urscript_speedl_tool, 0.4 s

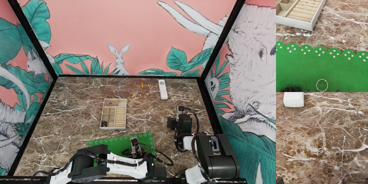R 257 827 464, 11 55 83, 99 -8 -8, 91. L -1 830 283, -20 52 83, 96 -7 27, 28. Camera 884, 1 78 63, 100 -2 0

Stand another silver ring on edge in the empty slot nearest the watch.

speedl(in_tool([0.000, 0.000, 0.000, 0.00, 0.00, 0.00]), a=5) # right
rq_move(0) # right
speedl(in_tool([-0.021, 0.001, 0.043, 0.09, 0.02, 0.03]), a=5) # left
rq_move(173) # left
